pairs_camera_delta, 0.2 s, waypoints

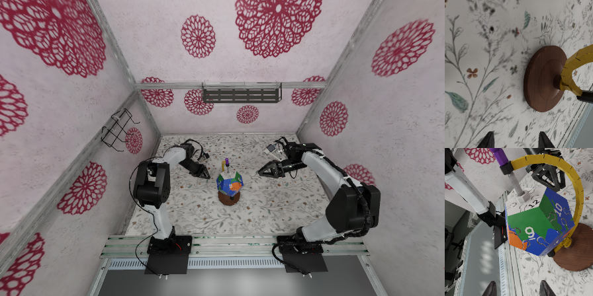R 179 115 625, -94 30 15, 15 -4 99, 36. L -91 170 787, 65 61 46, 63 -10 -77, 37. Camera 799, 0 -64 -77

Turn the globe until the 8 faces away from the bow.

R: rotation rx=-0.1 ry=+0.0 rz=+0.0 grip=-1 | L: position x=-6 y=+4 z=-11 rotation rx=-2.0 ry=+0.0 rz=+1.5 grip=+1
